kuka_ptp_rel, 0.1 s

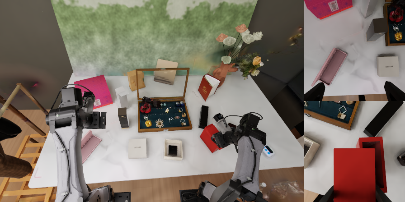R joints -35 70 65 -66 -21 -53, 247 -323 182, 45 14 -88, 36 -93 4, 52. L joints 12 77 99 -83 6 11, 278 275 310, 48 0 -88, -1 -100 -1, 92. Camera -71 43 879, 63 -4 -78, -4 -100 2

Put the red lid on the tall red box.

R: PTP_REL {A1 -0.03, A2 0.19, A3 -0.13, A4 0.18, A5 -0.06, A6 -0.20}
R: GRIP(49.6)
